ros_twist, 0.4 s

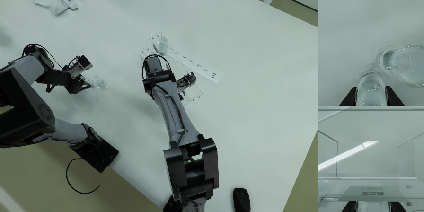R 348 73 68, 42 -20 -89, -42 -91 0, 44. L 179 432 55, 46 -13 -88, -24 -97 1, 43. Camera 104 -17 698, 25 18 -95, 58 -81 0

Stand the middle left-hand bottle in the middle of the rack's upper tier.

right_twist: {linear: {x: 0.000, y: -0.001, z: -0.016}, angular: {x: -0.03, y: 0.02, z: 0.00}}
right_gripper: {position: 0.071}
left_twist: {linear: {x: -0.009, y: -0.021, z: 0.106}, angular: {x: -0.04, y: 0.02, z: 0.00}}
left_gripper: {position: 0.030}
